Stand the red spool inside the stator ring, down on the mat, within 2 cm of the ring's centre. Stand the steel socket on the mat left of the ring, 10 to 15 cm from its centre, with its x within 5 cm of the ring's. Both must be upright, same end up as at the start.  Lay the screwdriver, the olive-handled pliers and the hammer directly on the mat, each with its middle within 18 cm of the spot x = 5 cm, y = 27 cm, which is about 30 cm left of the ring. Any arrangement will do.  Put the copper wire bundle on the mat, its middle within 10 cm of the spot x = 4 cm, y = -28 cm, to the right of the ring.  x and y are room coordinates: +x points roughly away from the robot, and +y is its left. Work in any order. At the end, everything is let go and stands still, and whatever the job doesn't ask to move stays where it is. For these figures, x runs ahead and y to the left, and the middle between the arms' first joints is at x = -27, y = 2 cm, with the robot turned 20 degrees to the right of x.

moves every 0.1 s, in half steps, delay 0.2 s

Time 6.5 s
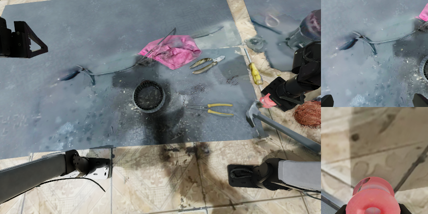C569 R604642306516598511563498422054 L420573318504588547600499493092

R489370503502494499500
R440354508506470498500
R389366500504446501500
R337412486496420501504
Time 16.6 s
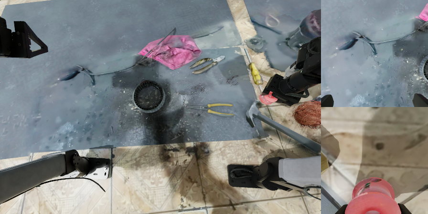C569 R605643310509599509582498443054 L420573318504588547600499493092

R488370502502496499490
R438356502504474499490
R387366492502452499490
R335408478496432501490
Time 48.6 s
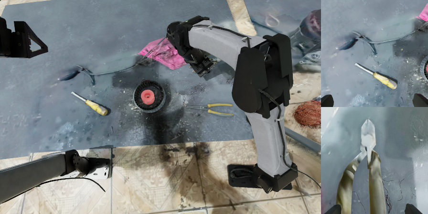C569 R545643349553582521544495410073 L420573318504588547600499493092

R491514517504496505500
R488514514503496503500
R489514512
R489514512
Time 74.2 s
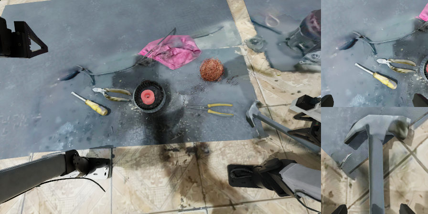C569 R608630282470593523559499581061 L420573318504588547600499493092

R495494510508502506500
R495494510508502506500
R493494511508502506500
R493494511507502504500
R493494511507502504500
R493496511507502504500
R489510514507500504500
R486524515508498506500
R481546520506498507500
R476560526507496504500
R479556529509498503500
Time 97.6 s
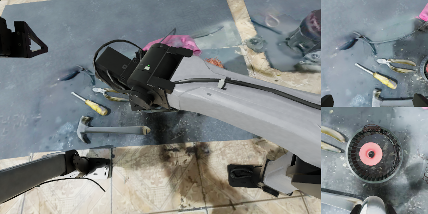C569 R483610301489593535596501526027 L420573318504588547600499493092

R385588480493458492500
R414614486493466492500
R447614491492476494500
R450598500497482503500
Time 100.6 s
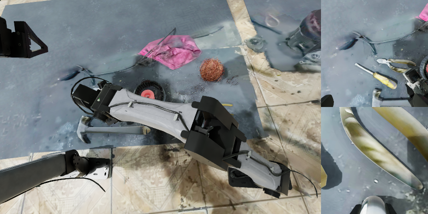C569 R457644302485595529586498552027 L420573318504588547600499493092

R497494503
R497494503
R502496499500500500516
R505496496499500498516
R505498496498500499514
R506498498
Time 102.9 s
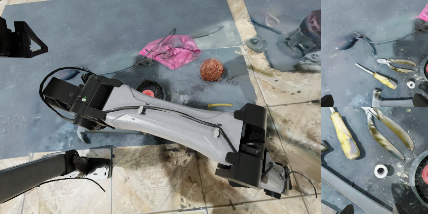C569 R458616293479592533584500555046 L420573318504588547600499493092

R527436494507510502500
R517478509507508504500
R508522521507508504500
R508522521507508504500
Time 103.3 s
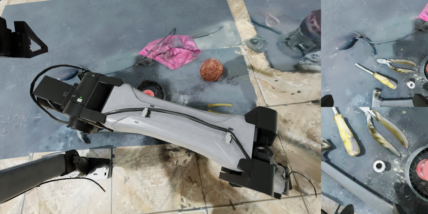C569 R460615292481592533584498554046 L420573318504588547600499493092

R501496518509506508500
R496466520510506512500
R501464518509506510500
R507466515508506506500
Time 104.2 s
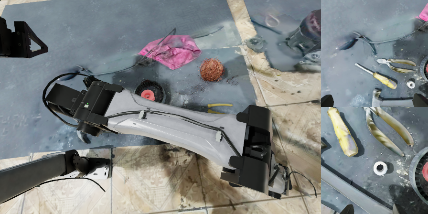C569 R459620292480592533584499554046 L420573318504588547600499493092

R512468513507506504500
R512468513507506504500
R512468513507506504500
R512468513507506504500
R512468511507506504500
R509470510506506505500
R506476505504504505500
R503486503
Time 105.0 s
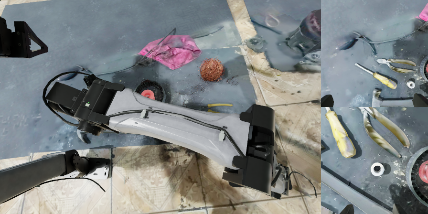C569 R460618294480591536585498553046 L420573318504588547600499493092

R502490501
R502490501
R501490502
R502490501
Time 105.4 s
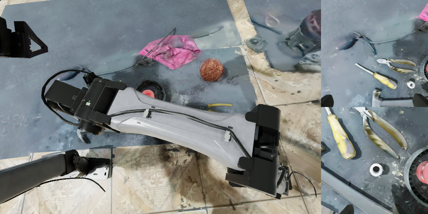C569 R461617294480591536585498553046 L420573318504588547600499493092

R501490502
R501490502
R501488502
R501488502
R501488502
R501488502
R501488502
R501490502
R501490502
R501492502
R501496502
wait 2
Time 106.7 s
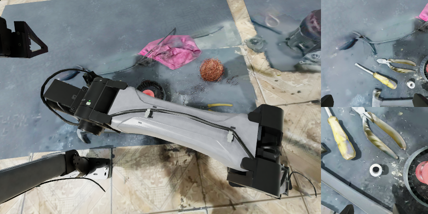C569 R461616294479591537585498553046 L420573318504588547600499493092

hold
hold
hold
hold
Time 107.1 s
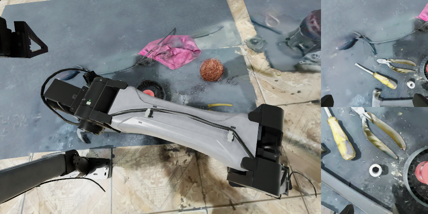C569 R461616294479591537585498552046 L420573318504588547600499493092

done
